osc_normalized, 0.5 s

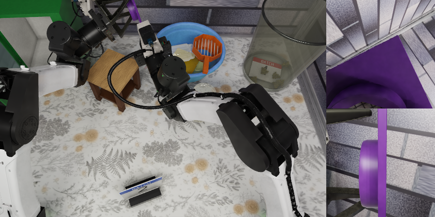R 507 45 257, 88 37 29, 32 -93 20, 5. L 536 86 299, 49 -81 33, -52 3 86, 93. Camera -3 -2 709, 49 -2 -87, 0 -100 2

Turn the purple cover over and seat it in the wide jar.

[-0.076, -0.140, 0.115, -0.201, -0.166, 0.109, 1.00, -0.221, -0.066, -0.202, 0.176, -0.087, 0.231, -1.00]
